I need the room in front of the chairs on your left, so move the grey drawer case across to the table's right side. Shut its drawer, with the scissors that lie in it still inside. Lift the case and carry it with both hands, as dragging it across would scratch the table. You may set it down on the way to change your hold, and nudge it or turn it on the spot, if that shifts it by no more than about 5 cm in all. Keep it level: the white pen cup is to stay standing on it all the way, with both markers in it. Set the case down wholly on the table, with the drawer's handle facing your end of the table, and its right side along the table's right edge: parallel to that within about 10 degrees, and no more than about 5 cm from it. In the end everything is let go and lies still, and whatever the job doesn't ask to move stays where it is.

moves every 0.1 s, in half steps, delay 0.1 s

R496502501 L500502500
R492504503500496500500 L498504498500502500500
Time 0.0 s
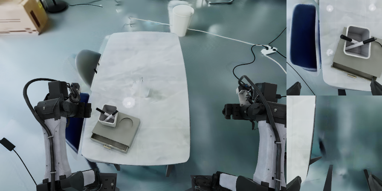C555 R597670341503588548600500495092 L419671350501589546600501495092

R469514508502486502500 L497516496504508499500
R446522515505476505500 L495524491506512497500
R406534522509460507500 L492536485513522496500
R375540526513448512500 L494542481519532494500
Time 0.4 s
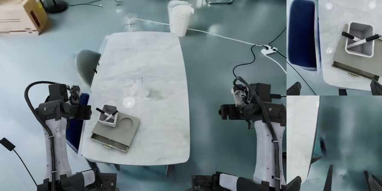C555 R591674344497587549600500505092 L417677349503589545600500493092

R351550526512436514495 L497552477521540493500
R339558527512430516495 L501558478523548491500
R333564526512426516495 L503562480524552489500
R334566522510424517500 L506562483528556490500
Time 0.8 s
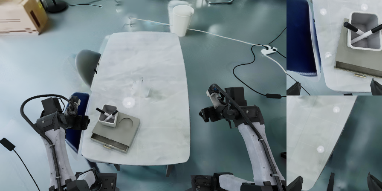C555 R566684351474582551592503540086 L413690344514586549598496480092

R334572522508424517500 L508560485529556492495
R334580522506422515500 L510558487533556492495
R332582516506422515500 L509556491535556493500
R335582512508420515500 L507558493535556493500
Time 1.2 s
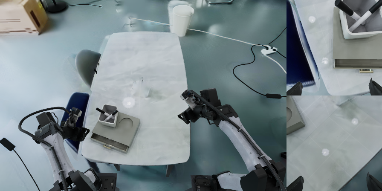C555 R543695357453577544572505569085 L411703339528582550592492462088

R339584509508420515494 L506562497535556493500
R344586507508420513494 L506562499537554493500
R350582506510422515495 L506560501537550495500
R355564511516424518500 L508556503537546495500
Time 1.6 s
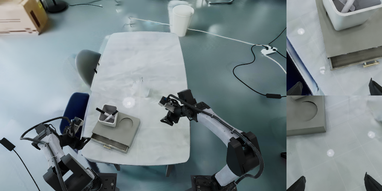C555 R515715362435573520536507593079 L411718336548574548578490438088

R372552507515432520500 L509548507535540497495
R386548505515436520500 L511544510535536497495
R407540502514452518500 L510532513530526500500
R423534500512464516500 L510524513524518499500
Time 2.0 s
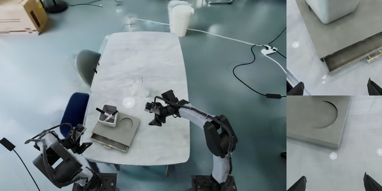C555 R499727364427569502506503600078 L413729336558568545565494424083

R442520496508478513500 L510512515518510498500
R454510498505486511500 L510506515514504498500
R468502498503490508500 L508500513513502496500
R474496499501492508500 L509496511509502495500
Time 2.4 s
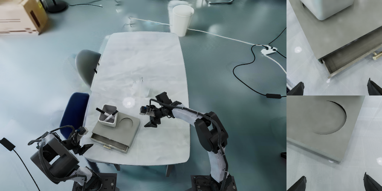C555 R493732363426567499499501600078 L413732336559567546563498422083

R478492499501494508500 L509492511509502495500
R480490499501494508500 L507492511508502497500
R480490497501494506500 L507492511508500497500
R480492497501494506500 L507492511508500497500
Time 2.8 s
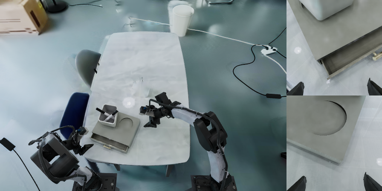C555 R493732364426567499499500600078 L413732336559566546562498422083

R480490497501494506500 L507492511509500495500
R482492498501494506500 L505490511509500495500
R482492498501494506500 L504490513508500497500
R482492498499494506500 L505490511508500497500
R482492498499494506500 L505490511508500497500
R482492498501494506500 L505490511508500497500
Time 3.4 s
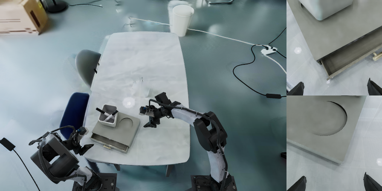C555 R493732364426567499499500600078 L413732336559566546562498422083

R482492498499494506500 L505490511508500497500
R484494496499494506500 L505490511508500497500
R482494496499494506500 L503490508506500497500
R484494496499494506500 L503492506506500497500
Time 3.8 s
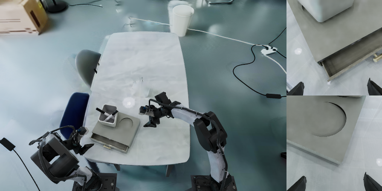C555 R492732364426567499499500600078 L414732337560565547562499422083

R484494496499494506500 L501494504
R484494496499494506500 L499496504
R484494496499494506500
R484494496499494506500
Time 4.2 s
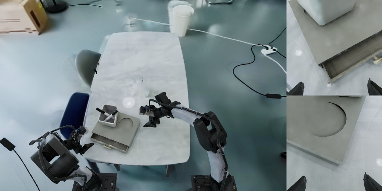C555 R492732364425567499498500600078 L414731337560564548563499422083

R486496496499496506500
R488496496
R492496499
R496498499
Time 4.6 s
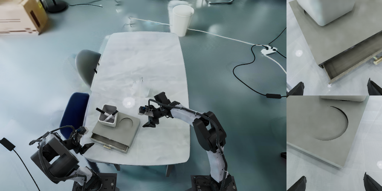C555 R491731363424565497497500600078 L414731337561563548562500422083

hold
hold
R492504501 L500506500
R488510498 L502510500
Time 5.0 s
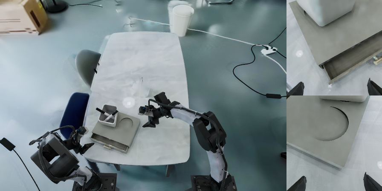C555 R490731363424565498496499600078 L414731338560563549562501422083

R478522495500498502491 L508522501
R471532492498496502491 L516532500
R469536490496498501485 L524534501495500495500
R467530492496498501489 L528532502493498493500
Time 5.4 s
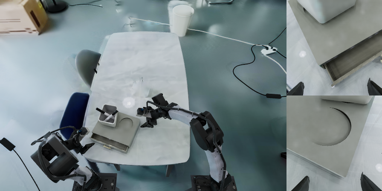C555 R486736362423564496493498600063 L414735339559564550561505421083

R474514497496500501493 L526524503493496493495
R482506502 L522516501491496491495
R490500503498502502491 L520508513491496491495
R492500501498502502492 L521506525493496493500
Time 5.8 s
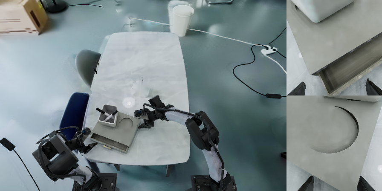C555 R483738362423563495493499600053 L417738341560563549560505420078

R494500499 L524504529493496493500
R494500499 L524502529491494491500
R494500499 L521502525489492490500
R494500499 L519502523489492490500
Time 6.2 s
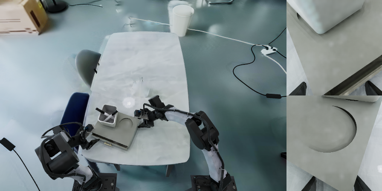C555 R483738362423563495493499600049 L420738346560563549559506420077

R485494490497498504500 L526498514492494487495
R476486481497492508500 L534494505494498485495
R472484486499488508500 L535496493494500483500
R469480494501484508500 L535496482494500481500
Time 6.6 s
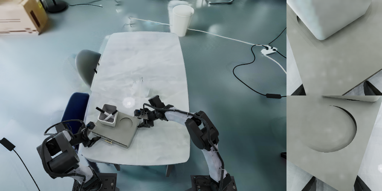C555 R483738363423563495494500600049 L421738348560564549561504421073

R466480499503478510500 L537496477496502481500
R465482503503472510500 L538494475501504480500
R465482507504468513500 L540494471501506480500
R464482509506466513500 L542494469503508480500
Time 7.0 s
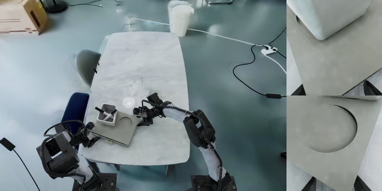C555 R481738365424564487486503599050 L421738348559562551563504422073

R465482505508470515500 L544492470503510480500
R466480499508474515500 L544492472502510482500
R479486493507484511500 L535494480502512486500
R489492488505494507500 L528496490501512490500
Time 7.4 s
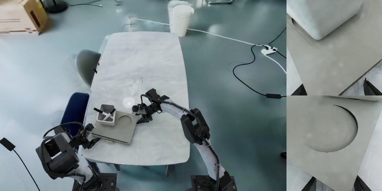C555 R480738369425563482478502598049 L421739346560561551562504422073

R501496492504500503507 L519498491499510492510
R515502496502502498507 L514498488497508492510
R521498497501504494500 L510498489499506494505
R526494501503504494500 L503498492
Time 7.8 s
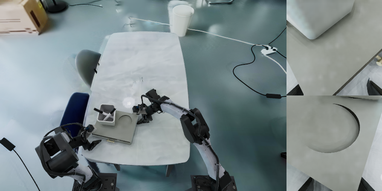C555 R480740369424563483478500598056 L422739344563560549560502420082

R524492501503504494500 L503498494
R522488503503504494500
R520484505504504497500
R520484505504504497500
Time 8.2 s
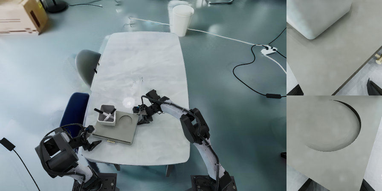C555 R481741368425563483478501598056 L422739344564560548558503419082

R520484505504504497500
R518480504504504497500
R518480504504504497500
R514480504 L497500504
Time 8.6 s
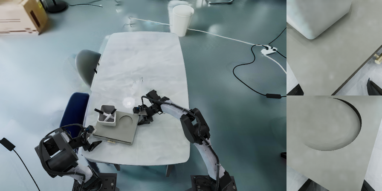C555 R482741368425564483479501598056 L423739343565559548558501419082

R511480506 L497500504
R511480506 L497500504
R512480504 L496500503
R510480503 L496500503
R512480504 L496498503
R511480506 L496498503
R511480506 L496498503
R509480505 L496498503
R510480503 L496500503
R509480505504504497500 L497502510498502502500
R507480505507508495500 L498506516
R506476503507510493492 L499510526497502504495
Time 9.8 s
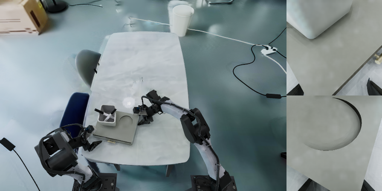C555 R482742368426565484479501598056 L423739344566559547558499419082

R504474501507512491492 L502512531497502506495
R500472498507510493494 L504512529495500505500
R499474496507508495500 L505510521493500505500
R479478475500496502500 L514504504494502497500
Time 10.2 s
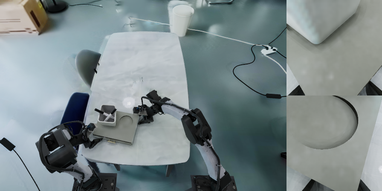C555 R483741369427568489484499599047 L424740347566560545557500418078

R458480450495484509500 L523500493497504490500
R430456420491472521500 L539484497503506480500
R405430392488462533500 L552470501508508471500
R401398396491460539500 L554452505514508470500
R398364400494460546500 L553436511521508466500
R399344398496458546500 L551416513523508467500
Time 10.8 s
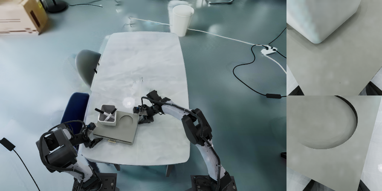C555 R483741369428568489485500599047 L424740347566560545556499417078

R397322397498458548500 L550394517527508467500
R398308402499458550500 L552382519528508469500
R398294406503458553500 L549376525530506470500
R403298408505458553500 L558382522527506467500
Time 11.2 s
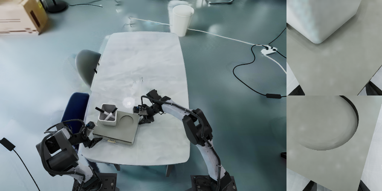C555 R484737367429569487484503599047 L424734346567560544556497418078

R411306409505458553500 L566390521525508465500
R426326407503458551500 L581406515521508462500
R434340406501458551500 L592416508519508460500
R446354408502458549500 L605426500515508460500
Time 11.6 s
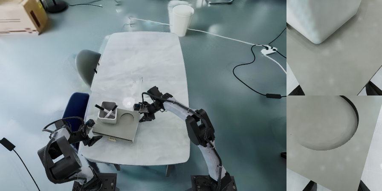C555 R486731368429570488484502599047 L427728347566560545557499418078

R456366405500456548500 L618436490512510457500
R466374405498458546500 L629440483508512457500
R470380407498458546500 L632440477506514458500
R472382411498460546500 L634438476505516460500
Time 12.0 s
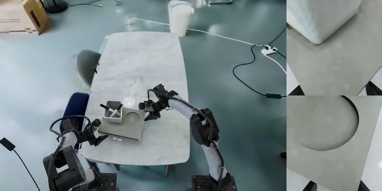C555 R496730368432572487482501598047 L437728346565560546558498419078

R473384416500462546500 L634438476507516463500
R474386420500464548500 L632438475509518465500
R474390420500466546500 L631438473507518467500
R472394422498466546500 L628438475508516469500
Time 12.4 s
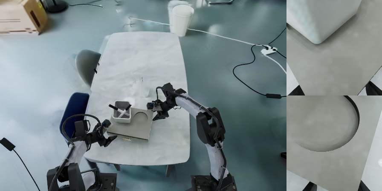C555 R509729368434574486481501598047 L450727345564560548560499420078

R472396426498468546500 L628436477510516471500
R471400428498470546500 L626430481510514471500
R471402430500472546500 L623426482512512473500
R471404432500474546500 L621424482514510474500
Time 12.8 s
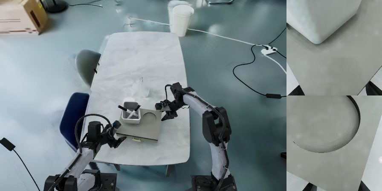C555 R520729367437576485479501598047 L462727343563560548561499421078

R470404435500474546500 L621424484514510472500
R470408435500476546500 L623420488514508470500
R470412439502478547500 L624416490516506470500
R472416440500480546500 L628408493516504468500
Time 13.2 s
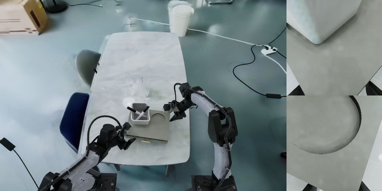C555 R534729365441579485477501597047 L476727340562560550563499422078

R472418442500480544500 L630396495519502466500
R469418445500482544500 L630390497519502464500
R470420450502486545500 L631380501523502463500
R470424456500490542500 L630368509526504459500
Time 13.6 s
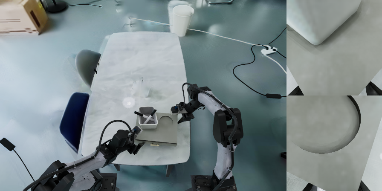C555 R543729362443580483473502596047 L486731335560563549565497424078

R471428460498492542500 L629358513526504457500
R461434462499494540500 L621358516526504457500
R454440464497494540500 L615362515526506457500
R446452467495496540500 L605370518526506457500
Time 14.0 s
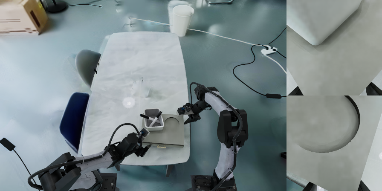C555 R551729360444581483472501596047 L495732332559564549566497425078

R440462468493496539500 L598376519526508459500
R434478469490498541500 L590388520526508459500
R427492470488498541500 L584398521525508461500
R426498468485498540500 L582402523525508461500
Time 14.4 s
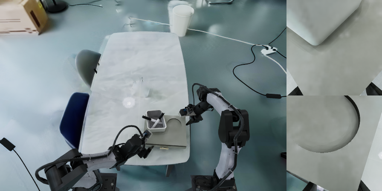C555 R554731360444581484472500596047 L498735331558564550567497425078

R422504465483498540500 L578408521525510461500
R418506463481498540500 L574412518523510461500
R417504459481496540500 L571416516523510461500
R415498456480496542500 L569416515523510463500
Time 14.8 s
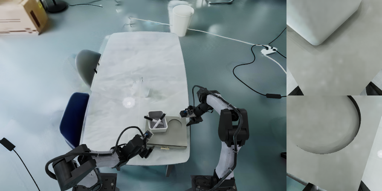C555 R556737360445582484472500596048 L499739332559563550567497425078

R415496456481496540500 L569418515521510464500
R416498452479496539500 L567420511519510466500
R414498450477496539500 L565426509516510468500
R418494449477496537500 L558434506512510469500
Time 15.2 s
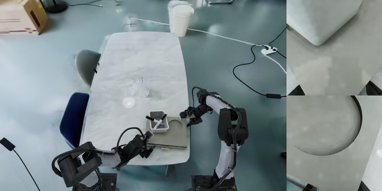C555 R557740361446583486472498596048 L500739333560561552566499425079

R422496449477498535500 L552440503510508473500
R441504458480498526500 L536460499507506481500
R462512467484498516500 L521478497504502488500
R481516475487500508500 L507494495503500494500
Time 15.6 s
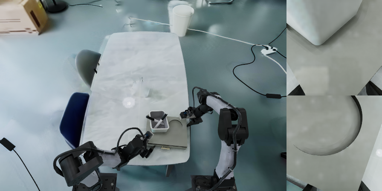C555 R557740361446583486472498596048 L500739333560560553566499425079

R502522484490502499500 L493510493500498500500
R510522489492502497527 L487508490500498500514
R519520494493502495527 L483504488502496500514
R525510497495502495520 L478492487502496498508
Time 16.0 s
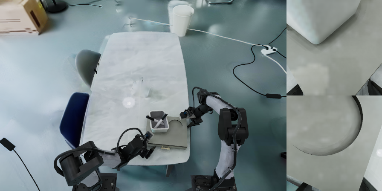C555 R557741361446583486472498596074 L500740332561560552566499424091

R528498502497500496507 L477478489504494497500
R541462508501502496514 L471444490505496495500
R557430514504502497511 L465422487504498497500
R559410514508508497505 L467404490502504498500
